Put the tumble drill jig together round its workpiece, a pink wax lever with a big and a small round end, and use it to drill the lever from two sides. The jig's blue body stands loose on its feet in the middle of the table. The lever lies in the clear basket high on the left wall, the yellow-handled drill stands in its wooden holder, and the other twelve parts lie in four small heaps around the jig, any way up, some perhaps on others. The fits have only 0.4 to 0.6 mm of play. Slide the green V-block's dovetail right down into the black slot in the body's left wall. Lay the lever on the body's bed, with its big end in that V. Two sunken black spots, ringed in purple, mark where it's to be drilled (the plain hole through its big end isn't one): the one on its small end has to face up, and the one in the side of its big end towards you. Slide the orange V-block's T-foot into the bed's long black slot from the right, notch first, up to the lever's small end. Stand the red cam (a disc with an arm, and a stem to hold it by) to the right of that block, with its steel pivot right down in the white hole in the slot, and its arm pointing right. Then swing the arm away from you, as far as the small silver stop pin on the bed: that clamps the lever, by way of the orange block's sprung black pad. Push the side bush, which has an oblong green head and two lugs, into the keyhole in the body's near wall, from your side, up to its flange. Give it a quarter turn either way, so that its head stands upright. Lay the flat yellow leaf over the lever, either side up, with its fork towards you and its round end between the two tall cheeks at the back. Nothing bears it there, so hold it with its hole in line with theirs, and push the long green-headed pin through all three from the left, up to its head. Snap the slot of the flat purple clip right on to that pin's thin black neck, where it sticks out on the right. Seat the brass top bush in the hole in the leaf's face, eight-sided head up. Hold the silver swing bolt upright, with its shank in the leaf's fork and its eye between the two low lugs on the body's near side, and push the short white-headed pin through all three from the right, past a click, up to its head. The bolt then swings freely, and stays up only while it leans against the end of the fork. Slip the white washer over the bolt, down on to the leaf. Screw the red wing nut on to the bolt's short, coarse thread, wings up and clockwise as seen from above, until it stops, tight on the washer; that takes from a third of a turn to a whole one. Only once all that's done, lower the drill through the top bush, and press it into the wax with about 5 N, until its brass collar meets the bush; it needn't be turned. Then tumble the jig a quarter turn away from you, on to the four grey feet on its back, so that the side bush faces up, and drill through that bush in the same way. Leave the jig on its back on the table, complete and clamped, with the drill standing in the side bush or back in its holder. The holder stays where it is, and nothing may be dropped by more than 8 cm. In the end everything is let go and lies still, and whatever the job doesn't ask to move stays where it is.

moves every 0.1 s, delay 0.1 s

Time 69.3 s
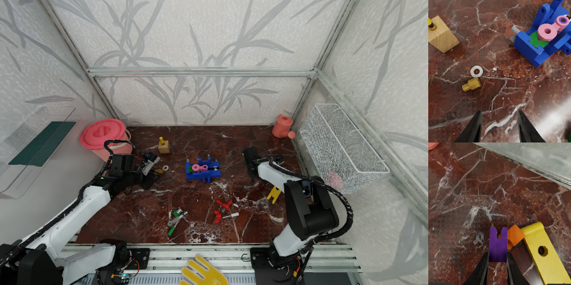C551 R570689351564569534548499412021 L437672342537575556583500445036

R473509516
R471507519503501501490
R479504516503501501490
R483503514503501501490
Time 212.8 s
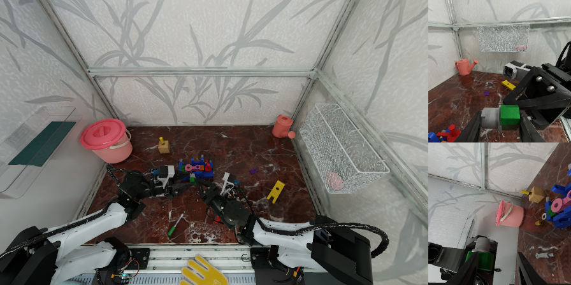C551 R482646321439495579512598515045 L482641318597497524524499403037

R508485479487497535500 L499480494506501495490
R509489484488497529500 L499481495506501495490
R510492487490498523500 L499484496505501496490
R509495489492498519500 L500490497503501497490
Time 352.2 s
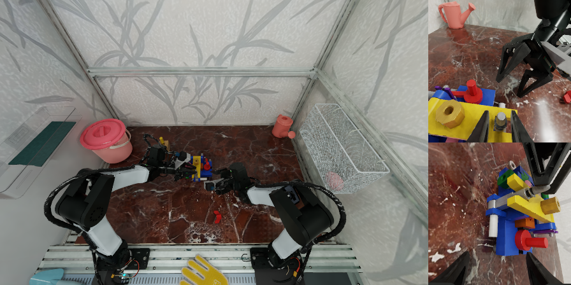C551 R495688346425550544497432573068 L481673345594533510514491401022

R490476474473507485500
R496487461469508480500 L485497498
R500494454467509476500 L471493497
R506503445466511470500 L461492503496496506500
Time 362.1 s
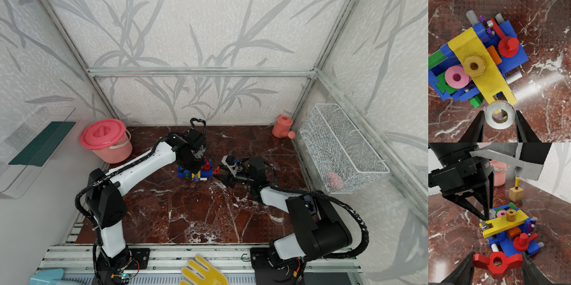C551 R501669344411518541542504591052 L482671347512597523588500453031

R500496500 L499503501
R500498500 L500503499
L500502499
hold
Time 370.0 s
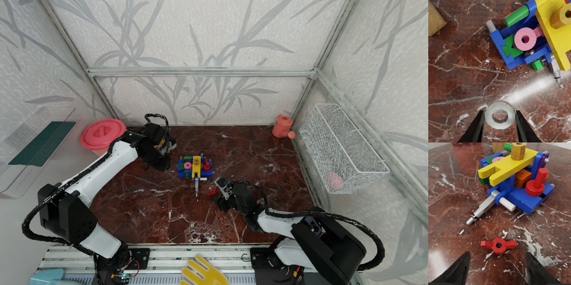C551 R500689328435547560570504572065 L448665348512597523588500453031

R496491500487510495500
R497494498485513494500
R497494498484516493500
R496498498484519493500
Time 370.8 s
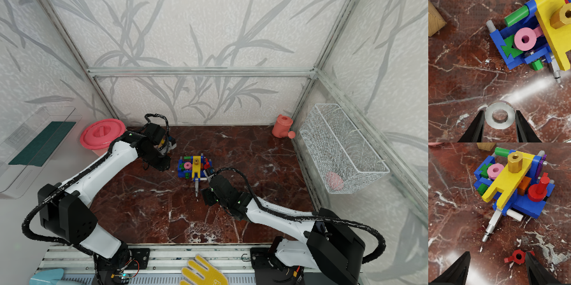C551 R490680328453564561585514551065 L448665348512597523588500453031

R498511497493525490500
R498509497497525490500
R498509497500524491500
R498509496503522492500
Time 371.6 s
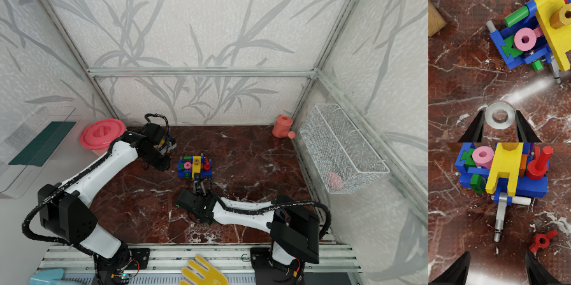C551 R480686323484571569598505517065 L448665348512597523588500453031

R502513500508512495500
R503512500507510496500
R502511501507508496500
R503506502506506497500
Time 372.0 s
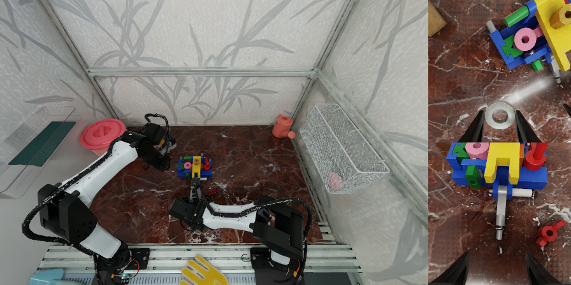C551 R478691322492568573600503508065 L448665348512597523588500453031

R503506502506505497500
R502505502506505497500
R501505502505504497500
R501506501505503497500
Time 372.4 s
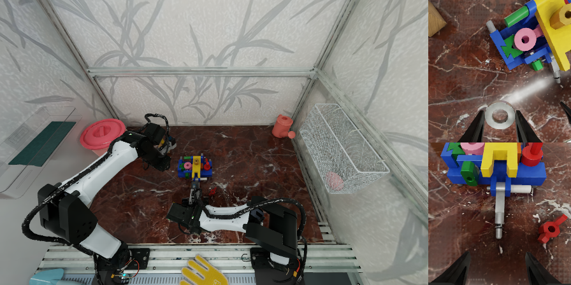C551 R478693321495566575600502505065 L448665348512597523588500453031

R501505501505503497500
R501504501505503497500
R502505501505503497500
R502505501505503497500
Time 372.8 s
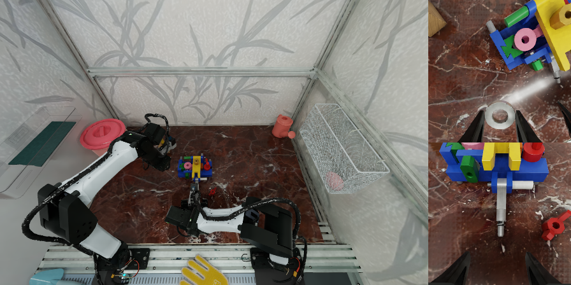C551 R477695320496565576600502503065 L448665348512597523588500453031

R502503502505503497500
R503502502505502497500
R503501503504502497500
R504500503504502496500
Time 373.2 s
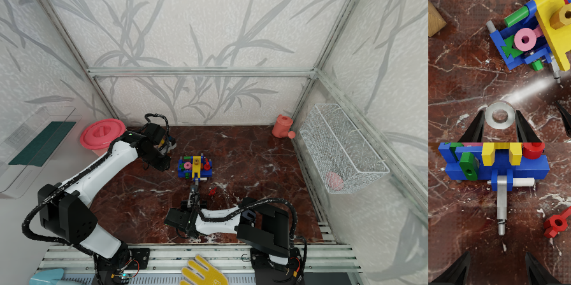C551 R477696320497564577600503502065 L448665348512597523588500453031

R505500503503501496500
R505501503503501496500
R504501502503501496500
R504501501502500496500
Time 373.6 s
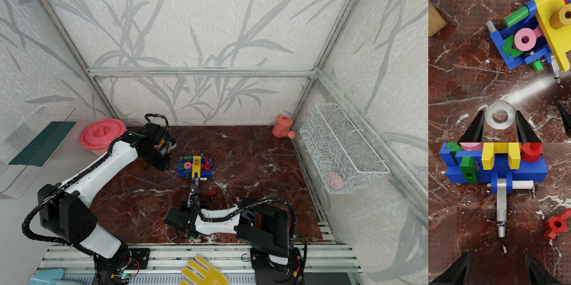C551 R477696321498562578600502501065 L448665348512597523588500453031

R503501500501500497500
hold
hold
hold
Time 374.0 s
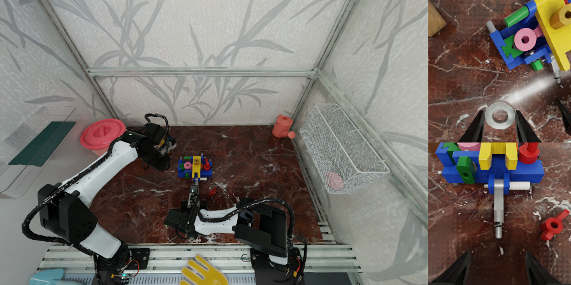C551 R478696321500561579600500500065 L448665348512597523588500453031

hold
hold
hold
R498503507497500500460
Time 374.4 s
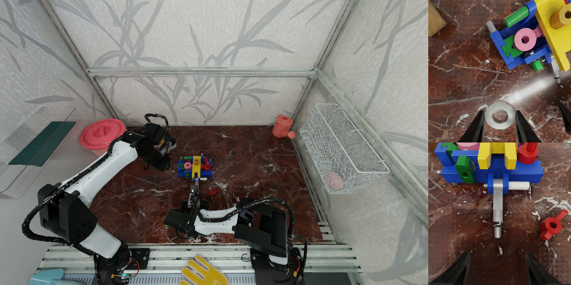C551 R478696321500561579600499500065 L448665348512597523588500453031

R498506513495500500460
R498507513495500500478
R500511513494499499500
R499513511494499500500
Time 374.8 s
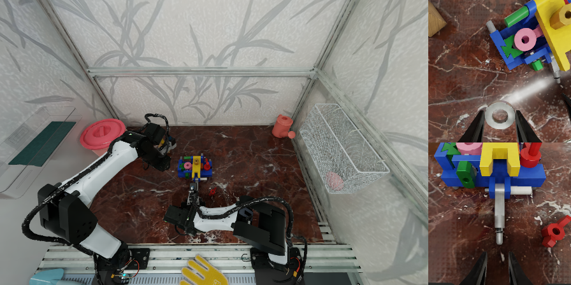C551 R478696324501562578600498500024 L448665348512597523588500453031

R496511508495498501500
R496511507496499502500
R495510507497499502500
R496510507497499502500
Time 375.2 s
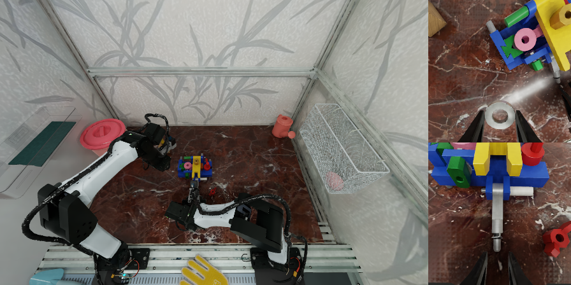C551 R478698326502564577600497500024 L448665348512597523588500453031

R496510508497499502500
R496510508497499503500
R496510508498499503500
R496508506498499503500
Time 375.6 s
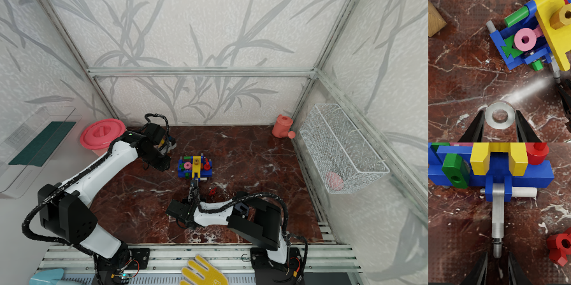C551 R478700328502564577600497500024 L448665348512597523588500453031

R497507503498499502500
R498506502497499502500
R499506501497500502500
R499506501497500502500
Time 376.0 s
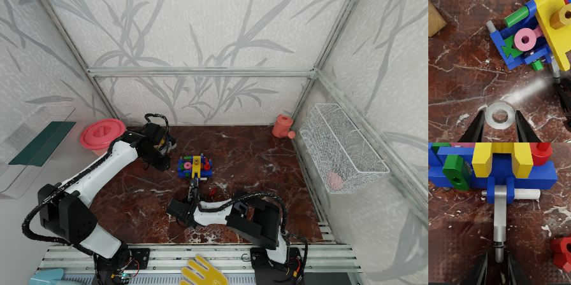C551 R477700329501564577600497501024 L448665348512597523588500453031

R499506501497500502500
R499505501
R499504501
R500503500
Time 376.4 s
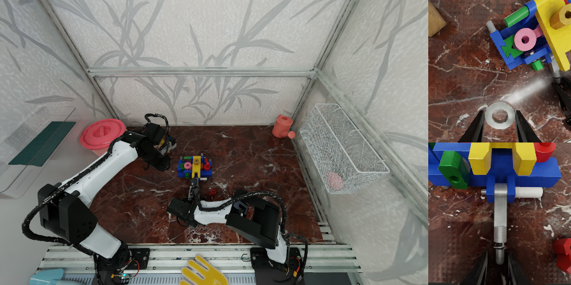C551 R477701329500565576600499501024 L448665348512597523588500453031

hold
hold
hold
hold
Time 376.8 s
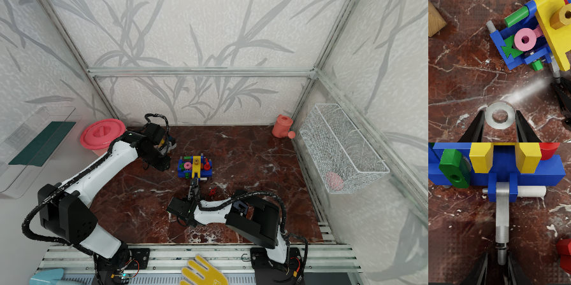C551 R477702329500566575600500501024 L448665348512597523588500453031

hold
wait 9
R500499500500500500495
R501499500500500499495
R501499500500500499495
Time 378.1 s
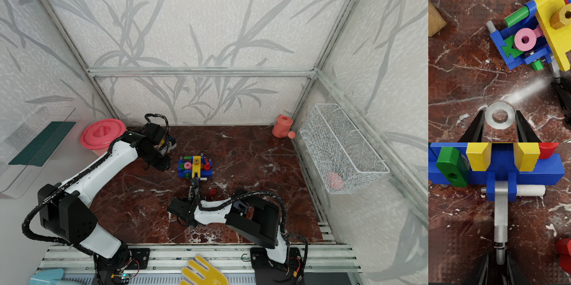C551 R477702329500566575600499501021 L448665348512597523588500453031

R501499500500500500495
R501499500500500500495
R501499500500500500495
R500499500501500500495
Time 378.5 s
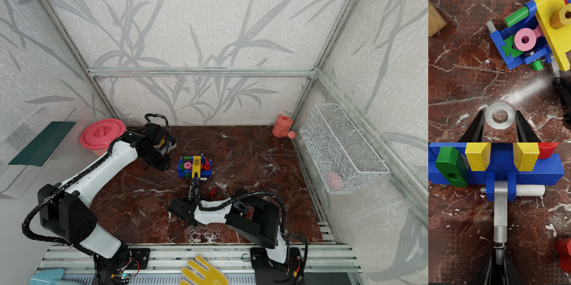C551 R477702329500566575600499501013 L448665348512597523588500453031

R500499500501500500495
R500499500500500500495
R500499500500500500495
R500499500500500500495
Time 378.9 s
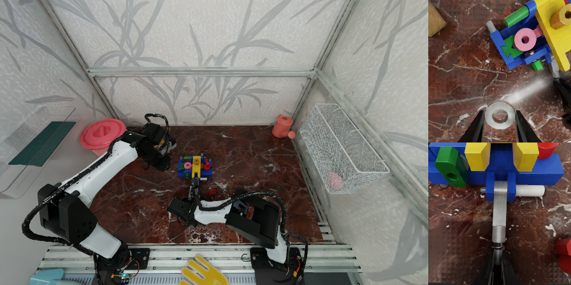C551 R477702329500566575600499501009 L448665348512597523588500453031

R501492499497500500495
R502485499493500500508
R502478499489500500500
R500472500487500501500
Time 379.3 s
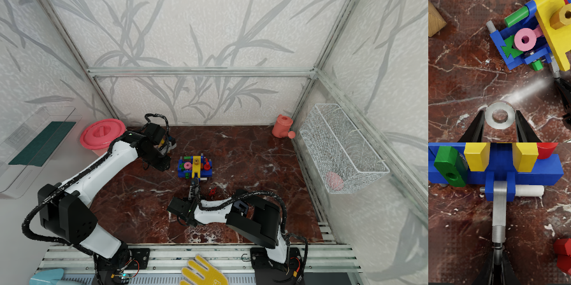C551 R477702329501568573600498501009 L448665348512597523588500453031

R500468501487500501500
R500465503488501501500
R500462506490501502500
R500460509491501502500
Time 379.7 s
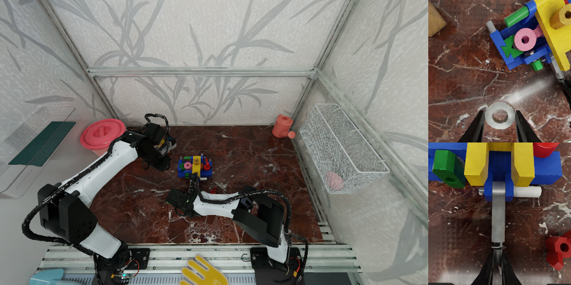C551 R478698328502579562600496502010 L448665348512597523588500453031

R500459513491501503500
R499458516492501503500
R499459521493501503500
R499461524494502503508
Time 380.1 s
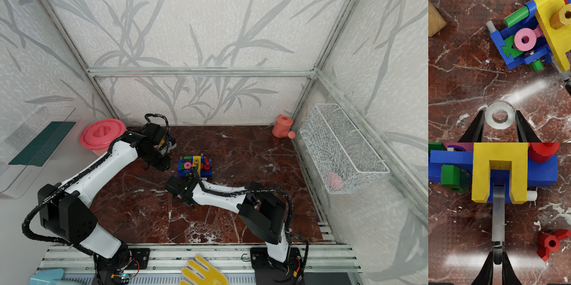C551 R478691328502587549600496503010 L448665348512597523588500453031

R499466527494502502500
R499474527493501501500
R500484523490500500500
R500490520489499499500
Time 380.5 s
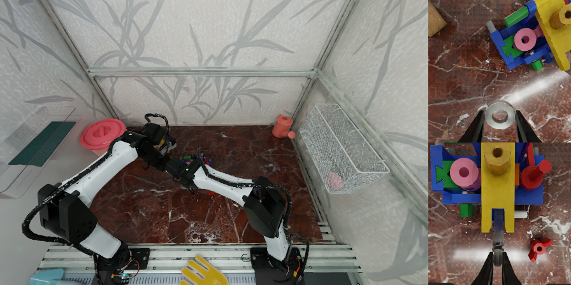C551 R478681336500590543600499500010 L448665348512597523588500453031

R499492520489499499500
R499495519490499500500
R500497516492499500500
R500499513493499500500
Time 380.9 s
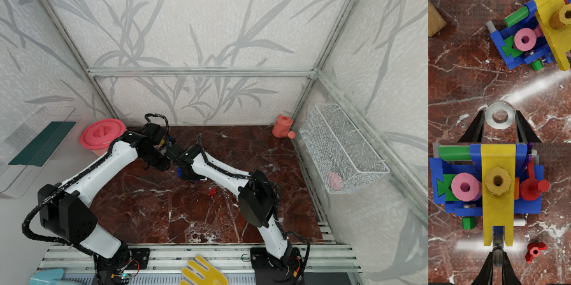C551 R478678342501594533600499500010 L448665348512597523588500453031

R499500512494499500500
R499500510494499500500
R499501509495500500500
R499502509495500500500
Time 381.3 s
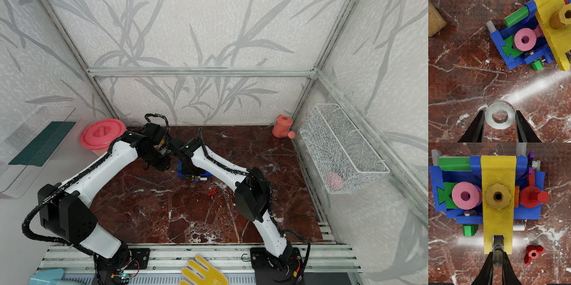C551 R478677345501596528600499501010 L448665348512597523588500453031

R499502509496500500500
R499502507497500500500
R499502505
R499502503
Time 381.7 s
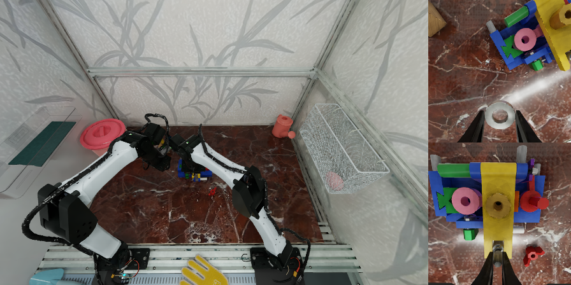C551 R478677347501597525600499501010 L448665348512597523588500453031

R499502502
R499502502
R499502503
R499502502
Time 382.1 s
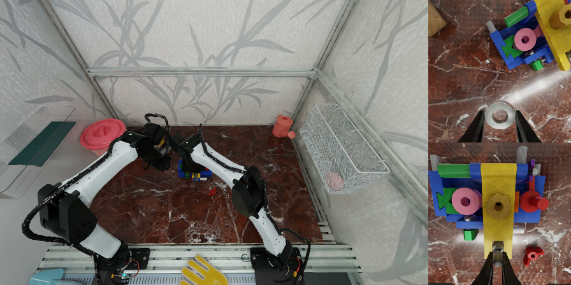C551 R478677347501597525600499501009 L448665348512597523588500453031

R499502502
R499502501
R499502501
R499502501
R499502501
R499502501
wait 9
R499501501
R499501502
R499501503
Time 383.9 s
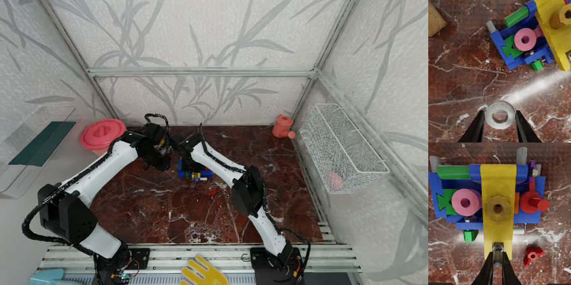C551 R478677348501597524600499501010 L448665348512597523588500453031

R500501502
hold
hold
hold
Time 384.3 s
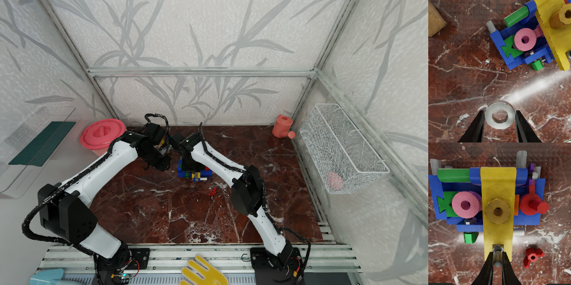C551 R478677349501597524600499501009 L448665348512597523588500453031

hold
R500500500500500500523
R500500500500500500523
R500498499500499500513
R500492497
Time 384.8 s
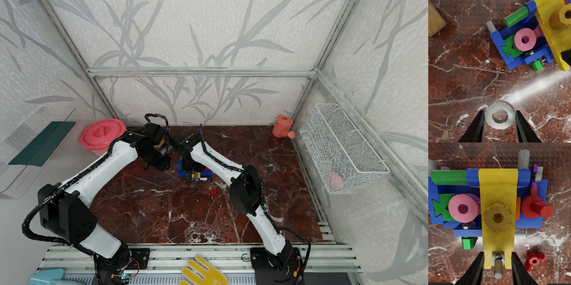C551 R477680350502597523600498500032 L448665348512597523588500453031

R500490496
R500490497
R501491497
R501491497
R501477495
R500463494
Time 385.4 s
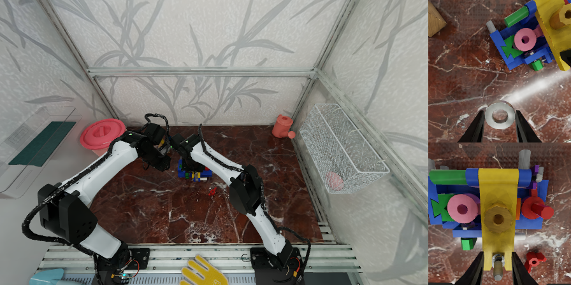C551 R478680350502597523600498501032 L448665348512597523588500453031

R505455496499496503500
R510461497496492504500
R525492503490480507500 L516499502
R535510513487470512500 L532499505
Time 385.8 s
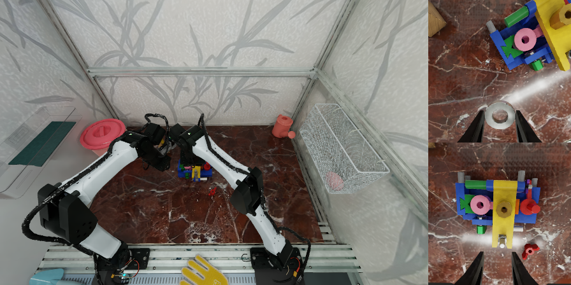C551 R477666350495597525600504507032 L448665348512597523588500453031

R541516522492463519500 L552499505
R534511527499458527500 L565502501
R525506520509455532500 L560504496
R519500517516454535500 L551505494498497502490
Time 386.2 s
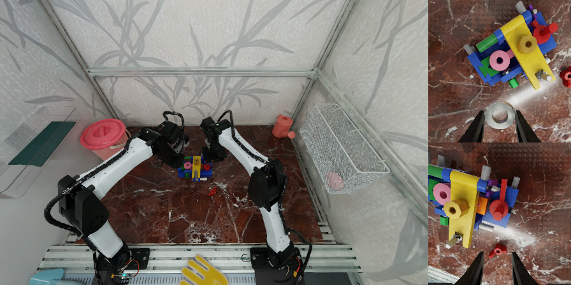C551 R498672355478597508594519530032 L466665350514596524587500450031

R518497510524455536500 L535508493498495502490
R519493510530457536500 L527511495499495502490
R521491506535460534500 L518513495499496502490
R523488504540464533500 L516513498499497502490
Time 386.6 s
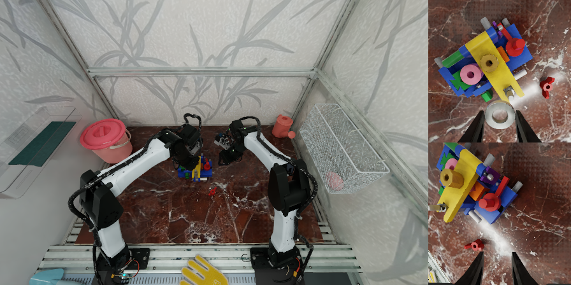C551 R511676356448585508568536564032 L478667348513596523587500451031

R519486499541468529500 L511508501
R516485496541472526500 L508504502
R510483496538477522500 L504501501
R506484495534481519500 L504500501
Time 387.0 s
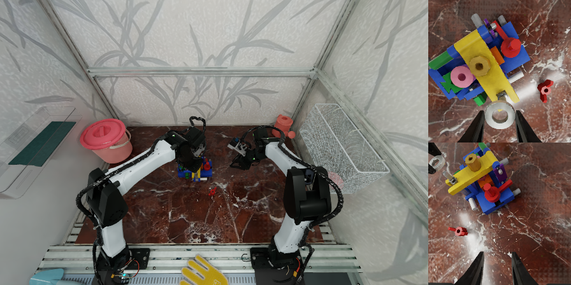C551 R522676356427566517542523588032 L481670348511597522588501452031

R502486495527484515500 L504500501
R501487495523488513500 L504500501
R498489496515491510500 L503501500
R497492496509494508500 L502502500
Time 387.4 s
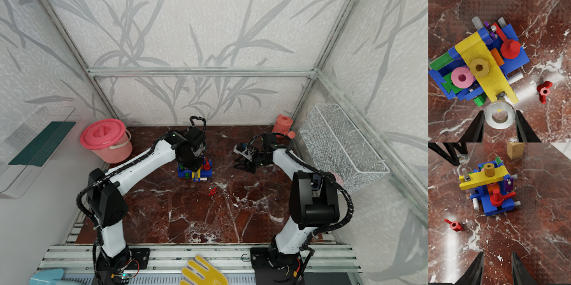C551 R525674354418553522528502596032 L482669348511597523588501453031

R495492498506495507500 L501502500
R494494497503497506500
R495495497502498506500
R495495496501498506500
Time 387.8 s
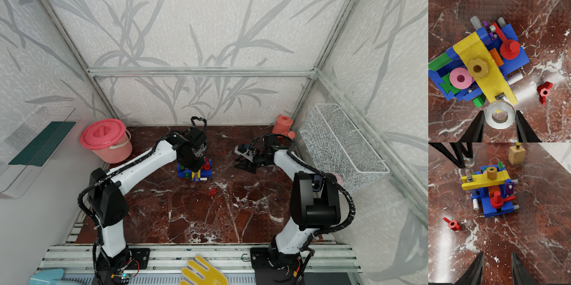C551 R525673355417551523525498597032 L482670348511597523588501453031

R496496497500498505500
R498497498500499503500
R499498499
hold
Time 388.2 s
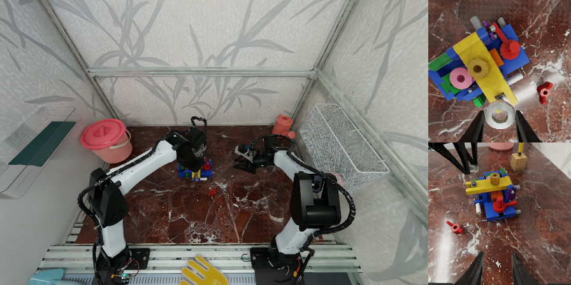C551 R524672354414547521524499597032 L482670348511597523588501453031

hold
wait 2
L499504498
L499508497
L499508497
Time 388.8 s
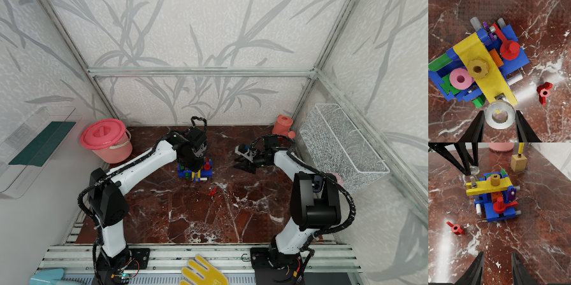C551 R524672354414547521524498597032 L482670349512596524588501453031

L497510495
L497508496
L496510496
L496510496
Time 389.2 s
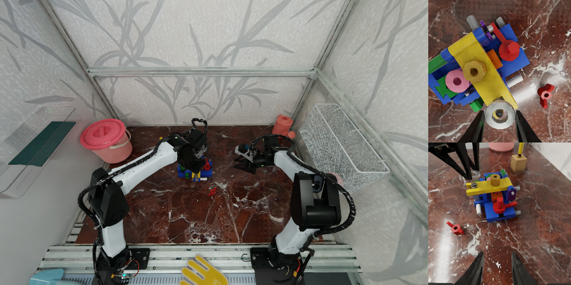C551 R524672354414547522524498597032 L482672348511597524588501453031

L497510496
L497510496
L498506497
L498503497
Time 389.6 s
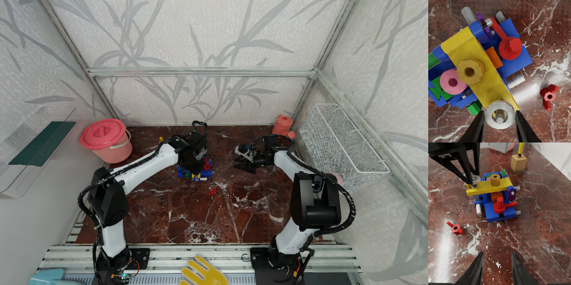C551 R524672354414547521524498597032 L482676348511597523588501452031

L498500497
L497500497
L497500497
L497499497
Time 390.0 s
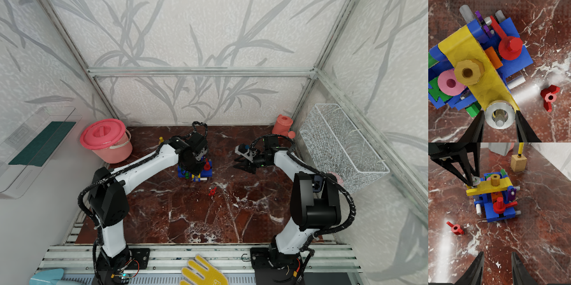C551 R524672354414547521524498597032 L482677348511597523588501453031

L498497498
L498495499
L499495499
L499496499
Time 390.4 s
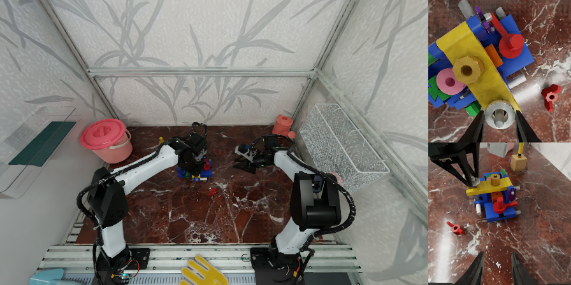C551 R524672354414547522524498597032 L482677347511597523588501453031

hold
hold
L499502500
L499502500
L499502499
L499502499
L499502500
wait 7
L499502499
L499503499
L499504499
L500505500
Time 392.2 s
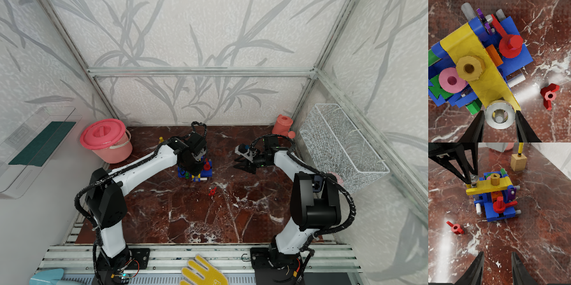C551 R524672354414547522524499597032 L482676347511597523588501453031

L500505500
L500506501
L501506501
L503504502
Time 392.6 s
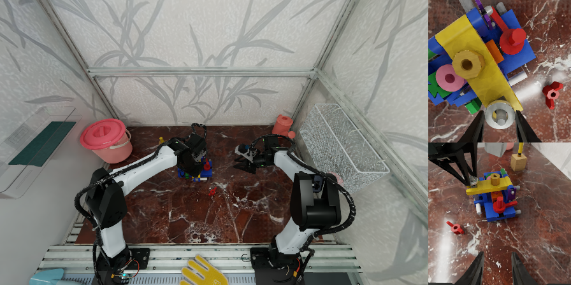C551 R524672354414547522524499597032 L481677346510597522588502453031

L504503502
L503504502
L501505502
L500506502
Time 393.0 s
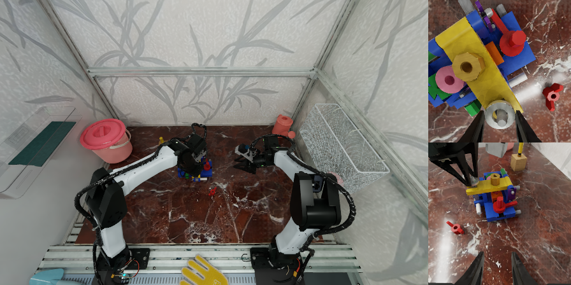C551 R524672354414547522524499597032 L481678347511597523588502453031

L500507501
L500500500
L500500500
hold
